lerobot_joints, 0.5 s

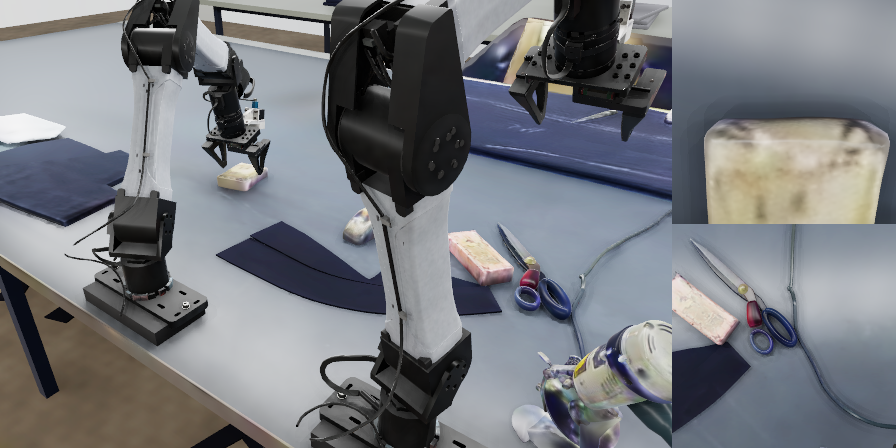R joints -14 76 99 -83 -5 -10, 277 -282 326, 49 -3 -87, -4 -100 1, 95. L joints 28 123 91 -46 3 15, 405 434 39, 21 4 -98, 21 -98 0, 95. Camera -377 -412 535, 70 52 -50, 59 -80 0
{"right_j1.pos": -13.7, "right_j2.pos": 76.2, "right_j3.pos": 98.5, "right_j4.pos": -83.1, "right_j5.pos": -5.1, "right_j6.pos": -10.3, "right_grip.pos": 100, "left_j1.pos": 28.1, "left_j2.pos": 123.1, "left_j3.pos": 91.3, "left_j4.pos": -46.4, "left_j5.pos": 3.4, "left_j6.pos": 15.2, "left_grip.pos": 100}

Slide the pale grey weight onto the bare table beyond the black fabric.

{"right_j1.pos": -13.7, "right_j2.pos": 76.2, "right_j3.pos": 98.5, "right_j4.pos": -83.1, "right_j5.pos": -5.1, "right_j6.pos": -10.3, "right_grip.pos": 100, "left_j1.pos": 27.8, "left_j2.pos": 125.2, "left_j3.pos": 91.1, "left_j4.pos": -45.7, "left_j5.pos": 3.3, "left_j6.pos": 15.6, "left_grip.pos": 100}
